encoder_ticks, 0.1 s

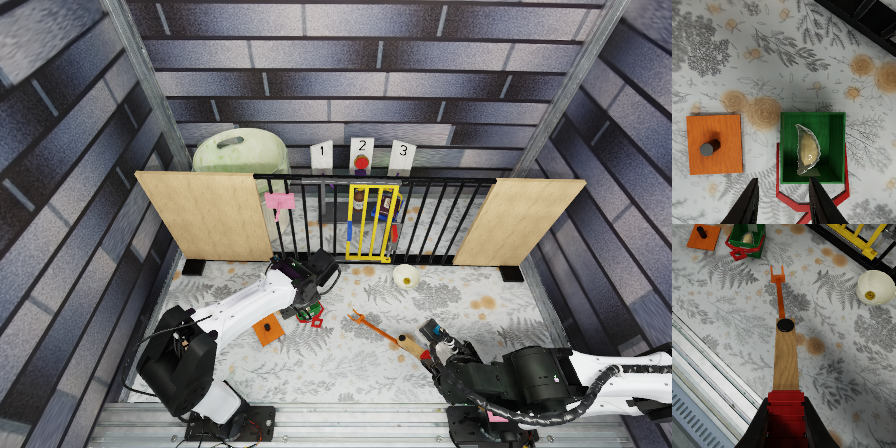R joints 91 45 51 -69 32 41, 87 -133 189, 50 39 -77, 66 -75 5, 23. L joints -39 86 62 -57 -21 -70, 263 171 98, 33 20 -92, 54 -84 2, 36. Camera -128 70 886, 64 -1 -77, 0 -100 1
3089,2561,2626,1264,2408,2511,23,1606,3030,2753,1402,1809,1250,36

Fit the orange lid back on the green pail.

3089,2561,2626,1264,2408,2511,0,1637,2950,2680,1388,1803,1291,36
